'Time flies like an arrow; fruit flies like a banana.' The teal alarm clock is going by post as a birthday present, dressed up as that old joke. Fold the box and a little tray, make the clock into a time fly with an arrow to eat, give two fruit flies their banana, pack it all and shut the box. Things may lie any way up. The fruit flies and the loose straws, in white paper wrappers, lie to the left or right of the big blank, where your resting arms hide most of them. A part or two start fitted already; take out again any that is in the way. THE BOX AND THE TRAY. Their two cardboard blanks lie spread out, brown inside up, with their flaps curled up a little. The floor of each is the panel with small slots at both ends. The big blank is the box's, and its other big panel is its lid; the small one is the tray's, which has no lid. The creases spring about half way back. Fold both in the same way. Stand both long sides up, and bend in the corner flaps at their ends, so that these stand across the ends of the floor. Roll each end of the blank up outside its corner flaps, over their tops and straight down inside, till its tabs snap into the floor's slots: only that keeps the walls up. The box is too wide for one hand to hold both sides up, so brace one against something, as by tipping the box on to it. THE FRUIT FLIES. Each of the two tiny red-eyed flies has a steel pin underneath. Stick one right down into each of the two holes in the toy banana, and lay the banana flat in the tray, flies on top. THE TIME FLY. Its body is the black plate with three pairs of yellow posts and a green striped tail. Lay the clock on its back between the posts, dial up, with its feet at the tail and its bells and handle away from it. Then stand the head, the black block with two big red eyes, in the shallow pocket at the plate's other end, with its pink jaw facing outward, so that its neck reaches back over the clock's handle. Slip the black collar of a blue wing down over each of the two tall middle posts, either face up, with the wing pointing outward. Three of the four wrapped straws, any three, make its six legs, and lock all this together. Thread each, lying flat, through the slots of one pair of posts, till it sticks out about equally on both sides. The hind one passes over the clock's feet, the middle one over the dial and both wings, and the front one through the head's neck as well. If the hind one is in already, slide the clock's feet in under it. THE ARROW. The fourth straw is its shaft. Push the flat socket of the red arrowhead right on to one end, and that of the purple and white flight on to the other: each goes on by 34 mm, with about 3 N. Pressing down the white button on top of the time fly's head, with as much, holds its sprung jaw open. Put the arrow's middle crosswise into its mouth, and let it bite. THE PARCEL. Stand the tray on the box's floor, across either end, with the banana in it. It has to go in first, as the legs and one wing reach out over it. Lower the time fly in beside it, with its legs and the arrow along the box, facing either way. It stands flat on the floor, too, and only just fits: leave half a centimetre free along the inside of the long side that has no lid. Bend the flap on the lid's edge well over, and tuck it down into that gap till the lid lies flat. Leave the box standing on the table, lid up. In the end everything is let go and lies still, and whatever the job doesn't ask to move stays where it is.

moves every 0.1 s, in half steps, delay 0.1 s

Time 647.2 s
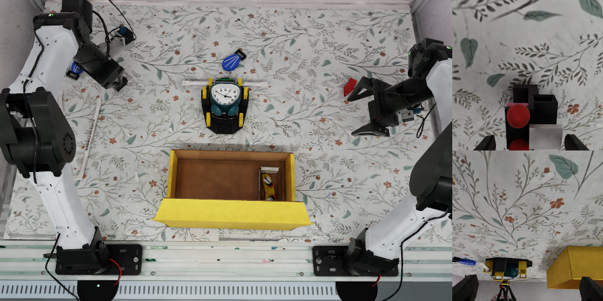C572 R578696338448586499500499400091 L425706370511598513574501433054

L510520508
L509522504
L509520504
L510518502
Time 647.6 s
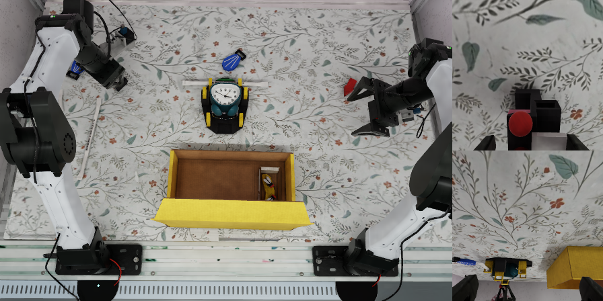C572 R578696338448586499500499400091 L425707371511598515574502433054

L508516501
L508516501
L509516499
L509516499
L509516499
L509516499
L507516498
L507516498
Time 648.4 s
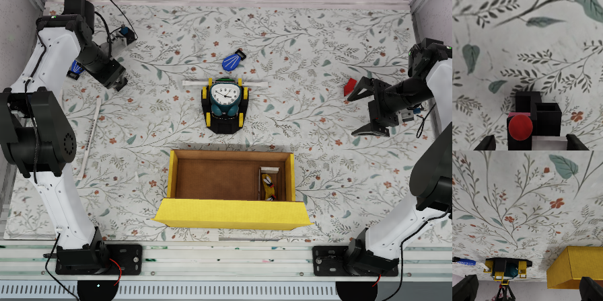C572 R578696338448586499500499400091 L426707371511598516574502433054

L505516498
L505514498
L504514500
L504514500
L504514500
L504514500
L504514500
L504514500
L504514500
L504514500
L504514500
L504512500
L503510499
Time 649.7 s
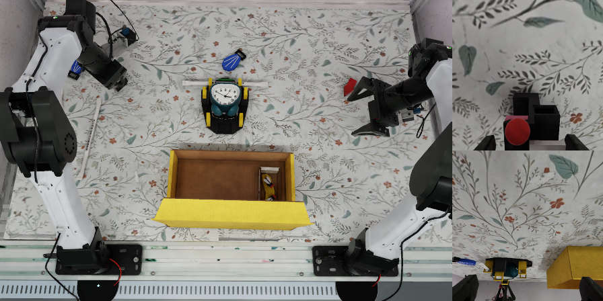C572 R578696338448586499500499400091 L426708371511598515574502433054

hold
hold
hold
L500500500500500500492
L500500500500500500492
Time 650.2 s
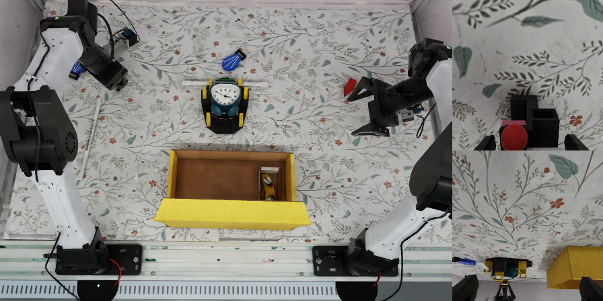C572 R578696338448586499500499400091 L427709371511598514574501432054

L500500500500500500484
L500500500500500500484
L500500500500500500484
L500500500500500500484
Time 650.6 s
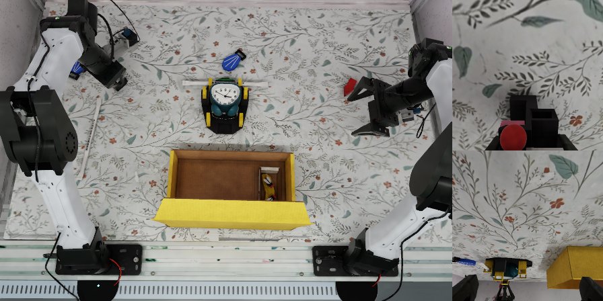C572 R578696338448586499500499400091 L427709371511598514574501432040

L500500500500500500492
L500500500500500500492
L500500500500500500492
hold
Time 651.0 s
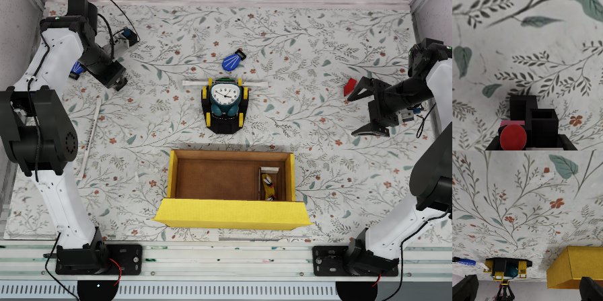C572 R578696338448586499500499400091 L427709371511598514574501432040

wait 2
L507470488498488499490
L514442475498476499490
L522440459498462499490
L527440446498454499490
L526446442502446501490
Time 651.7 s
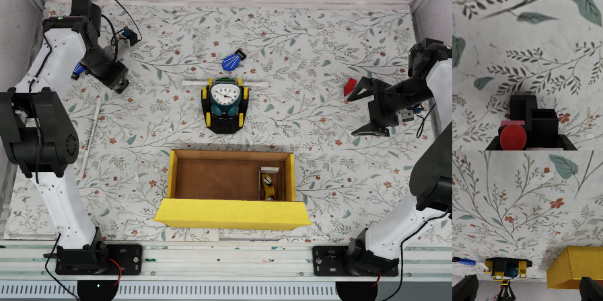C572 R578696338448586499500499400091 L429707367510599512580499441040

L522454448504442500490
L518464451506440500490
L516466457508440501490
L517466460511438500490
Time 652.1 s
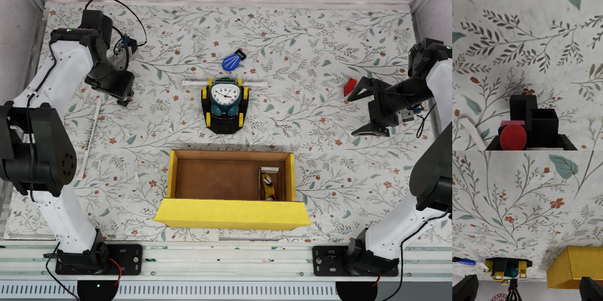C572 R578696338448586499500499400091 L434705357506599510593499463040

L517468461511440500490
L509468478513454501490
L504484491513466501490
L498496499513476501490
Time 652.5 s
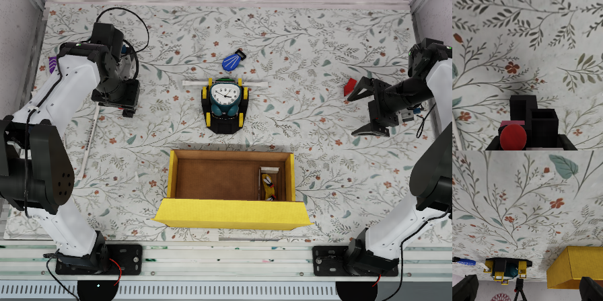C572 R578696338448586499500499400091 L437704349503599512599499486040

L498504499511480500490
L499498502511486500490
L500490506513488501490
L499486508513492501490
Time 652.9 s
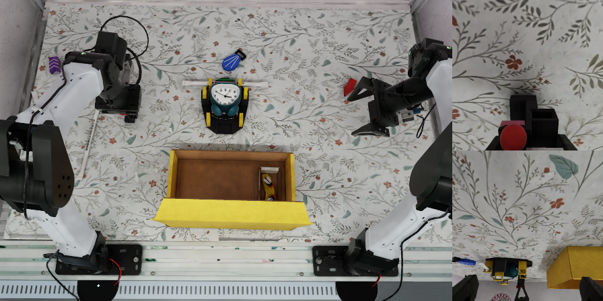C572 R578696338448586499500499400091 L437708347502599512600499495040

L499490508511494500490
L499496508509496499490
L499502508508498501490
L499502508508498501490
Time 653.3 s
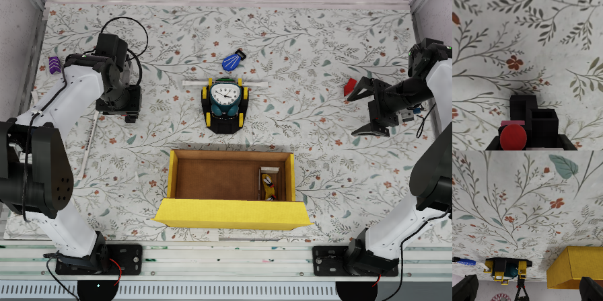C572 R578696338448586499500499400091 L437709347501599514600499497040

L499502508508500501490
L499502508506500500490
L499502508
L499502508
